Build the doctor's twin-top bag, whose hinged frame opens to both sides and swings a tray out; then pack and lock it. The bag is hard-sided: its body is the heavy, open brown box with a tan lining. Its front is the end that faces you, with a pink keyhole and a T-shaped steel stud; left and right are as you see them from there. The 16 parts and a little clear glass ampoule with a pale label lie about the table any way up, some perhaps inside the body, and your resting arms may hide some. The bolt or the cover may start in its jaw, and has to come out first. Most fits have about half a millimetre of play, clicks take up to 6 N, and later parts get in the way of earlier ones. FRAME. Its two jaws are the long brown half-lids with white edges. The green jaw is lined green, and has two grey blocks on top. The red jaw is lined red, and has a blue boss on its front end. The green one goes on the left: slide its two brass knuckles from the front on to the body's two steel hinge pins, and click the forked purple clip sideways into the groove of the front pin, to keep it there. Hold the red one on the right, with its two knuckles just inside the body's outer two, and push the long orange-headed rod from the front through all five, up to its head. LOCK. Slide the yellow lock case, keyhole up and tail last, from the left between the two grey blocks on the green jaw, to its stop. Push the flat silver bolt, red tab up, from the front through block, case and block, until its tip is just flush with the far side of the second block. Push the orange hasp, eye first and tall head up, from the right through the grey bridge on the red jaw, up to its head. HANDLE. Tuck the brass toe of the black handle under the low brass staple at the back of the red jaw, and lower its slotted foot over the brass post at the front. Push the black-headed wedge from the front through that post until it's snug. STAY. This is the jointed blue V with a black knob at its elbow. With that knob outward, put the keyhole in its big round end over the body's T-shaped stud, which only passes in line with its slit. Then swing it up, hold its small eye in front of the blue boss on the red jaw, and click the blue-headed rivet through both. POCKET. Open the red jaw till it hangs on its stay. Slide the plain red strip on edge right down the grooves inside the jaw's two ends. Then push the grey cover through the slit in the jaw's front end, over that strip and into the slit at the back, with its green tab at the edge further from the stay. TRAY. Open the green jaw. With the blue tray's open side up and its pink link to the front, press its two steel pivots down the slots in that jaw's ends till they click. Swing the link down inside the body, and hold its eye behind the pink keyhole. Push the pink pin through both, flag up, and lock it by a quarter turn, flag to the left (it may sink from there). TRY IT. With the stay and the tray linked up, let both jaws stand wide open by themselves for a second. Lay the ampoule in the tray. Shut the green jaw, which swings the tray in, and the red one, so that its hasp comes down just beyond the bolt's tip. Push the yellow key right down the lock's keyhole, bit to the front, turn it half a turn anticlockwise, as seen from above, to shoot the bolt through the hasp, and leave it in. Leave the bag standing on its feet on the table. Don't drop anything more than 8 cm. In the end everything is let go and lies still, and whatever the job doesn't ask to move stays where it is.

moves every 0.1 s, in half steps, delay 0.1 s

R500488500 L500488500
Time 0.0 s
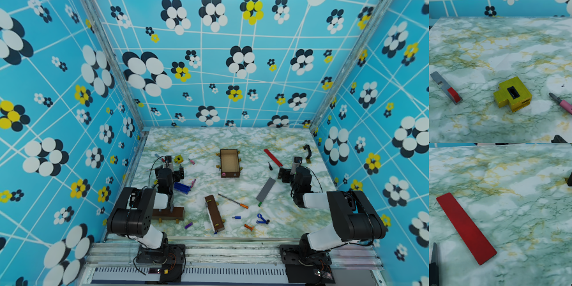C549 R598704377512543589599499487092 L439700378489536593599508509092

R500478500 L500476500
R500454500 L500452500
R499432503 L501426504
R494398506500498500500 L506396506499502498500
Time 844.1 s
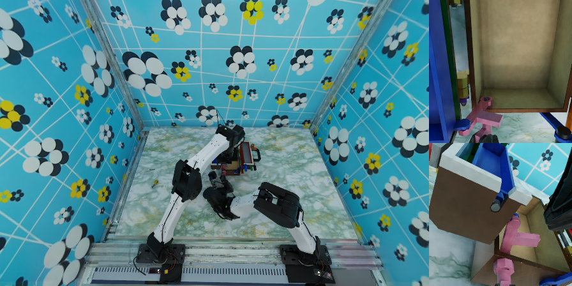C549 R509705367511522597587451501011 L512694376501599511600499500000

R481502496498500494500
R481504493
R481508493
R483512492
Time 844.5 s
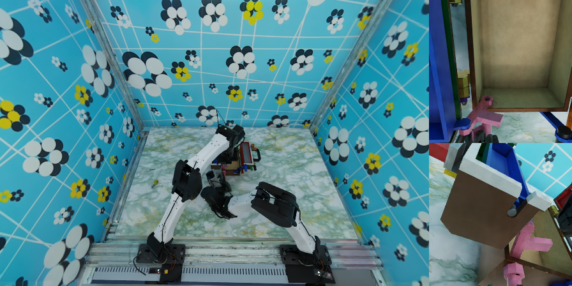C549 R507706368512522597586450501016 L512694376501599510600499500000

R487516492
R485522491
R485520491496494498500
R483520489496494498500
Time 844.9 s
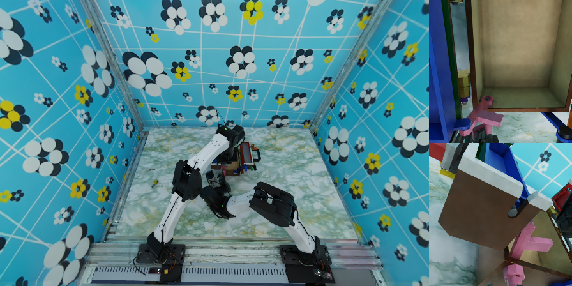C549 R507706368515520597586449497016 L512694376500599510600500500000

R483520489495492496500
R483520489493492497500
R483520489492492496500
R483520489492492496500
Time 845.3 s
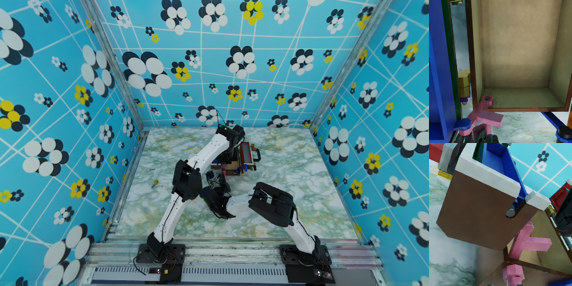C549 R507706368515519597586450496016 L512694376500599510600500500000

R483520489492492496500
R483520489492490496500
R483520489492490496500
R483520489492490496500
R485520488492492496500
R485520488492492496500
R486520490494492494500
R486520490494492494500
R486520490494492494500
R486520490492492496500
R486520490492492496500
R486520490494492494500
R486520490494492494500
R486520490492492496500
R490502492493492497500
R491484494493490500500
R487488494493490500500
R483490492493490500500
R481496493494492502500
R480500492494492502500
R478504493495492503500
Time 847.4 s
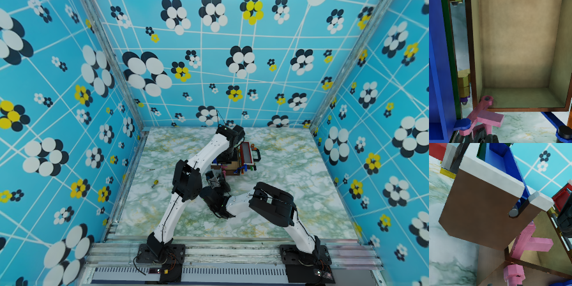C549 R507706368515520597586449497017 L512694376500599510600500500000

R478508493495492503500
R478512493495492503500
R478514493495492503500
R478514493495492503500
R478514493495492503500
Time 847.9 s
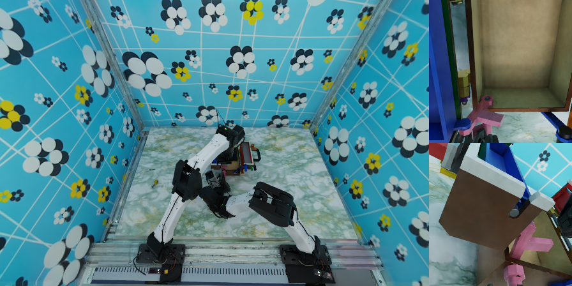C549 R507706368515520597586448497017 L512694376500599510600500500000

R478514493495490503500
R480514492495490503500
R478514493495490503500
R478514493495490503500
R478514493495490503500
R478514493495490503500
R488496493495490503500
R497476492495490503500
R499474491495490503500
R496472491495490503500
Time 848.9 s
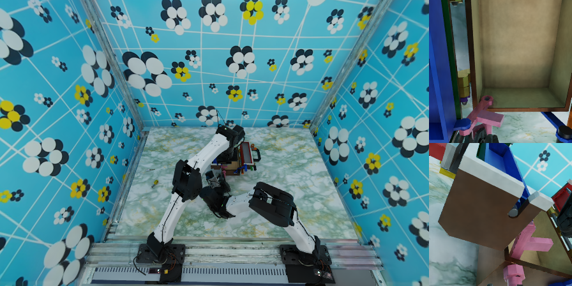C549 R507706368514520597586449498017 L512694376500599510600500500000

R495476492497494502500
R496480493
R494482494
R491486497
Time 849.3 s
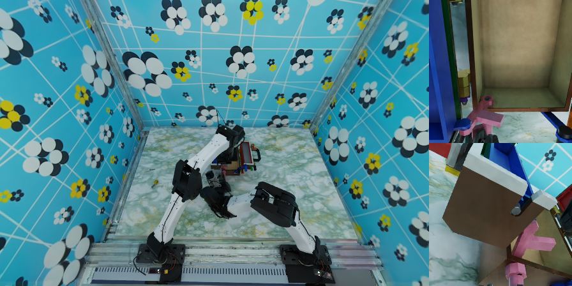C549 R507707368512522597586449501017 L512694376500599510600500500000

R491486497
R491486497
R492484496
R492484496
R492486496
R492484496
R492484496
R492484496
R492484496
R492484496
R493484497
R493484497
R493486497
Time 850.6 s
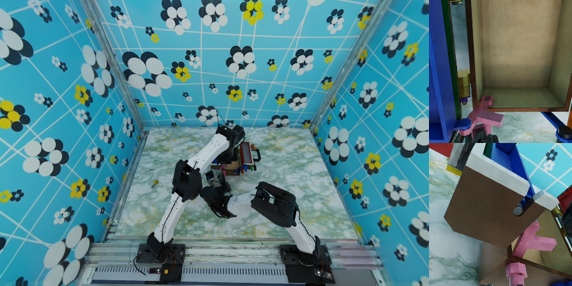C549 R507707368512523597586448502017 L512694376500599510600500500000

R493486497
R493486497
R493486497
R497486499
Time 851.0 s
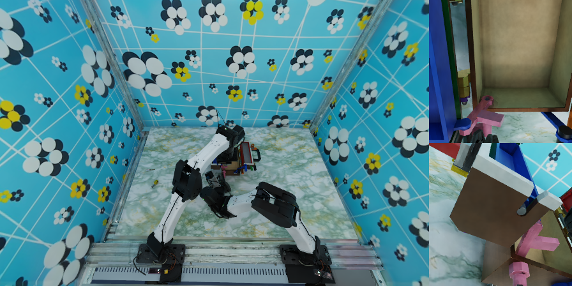C549 R506707367510524597586449504017 L512694376500599510600500500000

R505486504504504502500
R507486507504504502500
R508486509504504502500
R507486507504506502500
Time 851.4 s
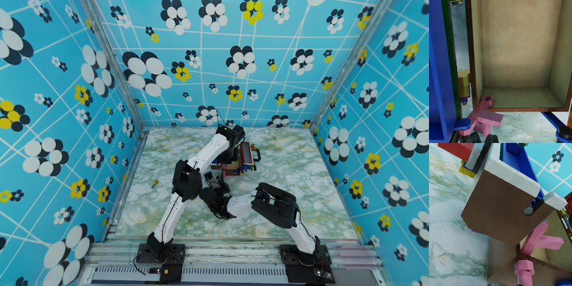C549 R505707367509524597586449505017 L512694376500599510600500500000

R510486508504506502500
R510486508504506502500
R510486508504506502500
R510486508506506501500
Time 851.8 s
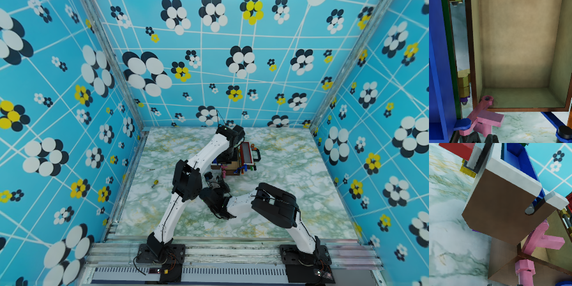C549 R505707366509525597586449505017 L512694376500599510600500500000

R507480500506506501500 L500490500505500497500
R506476491506506501500 L500478500507500493500
R506466477505506504500 L492456503510498493500
R510458467505506504500 L488420510515494490500
R534436482496508519500 L461384528525480486500
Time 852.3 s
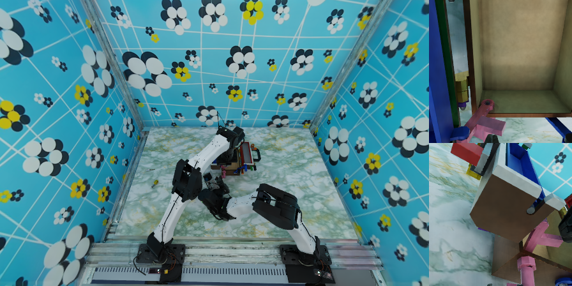C549 R503705364506525597586450507017 L512696376500600510600500500000

R559420502488510532500 L434362541531466485500
R580422527479510548500 L393362551533448485500
R587436546471508557500 L366368562534436487500
R589464552468504561500 L350392560531428492500
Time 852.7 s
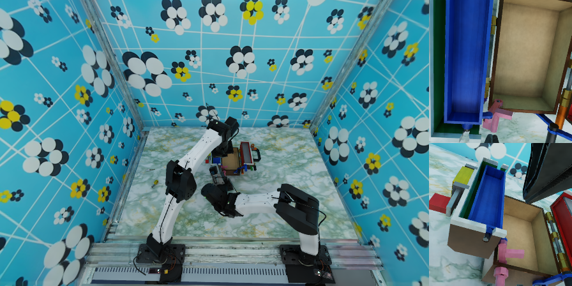C549 R508689363501531595595470508017 L504681382504597523599492515000

R582484549466500561500 L346416553526426495500
R575494542466496565500 L342442544521424498500
R571490539468494569500 L335452537521420498500
R572488537471492572500 L329462524516418502500
